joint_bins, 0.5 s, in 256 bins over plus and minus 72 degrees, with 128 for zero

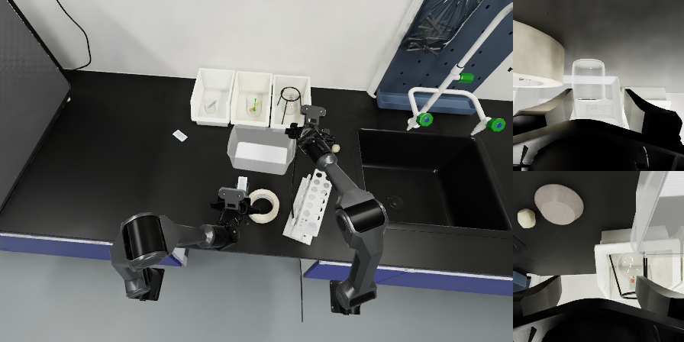R joints 23 115 -93 -35 40 52, 518 -182 154, 71 -12 -69, 16 99 -1, 82. L joints -64 106 -44 -88 -47 39, 299 58 55, 88 -6 -47, 6 100 -2, 57. Camera -98 -20 922, 50 2 -87, 6 -100 2

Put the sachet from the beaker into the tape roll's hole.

128 128 128 128 128 128 247 128 128 128 128 128 128 169
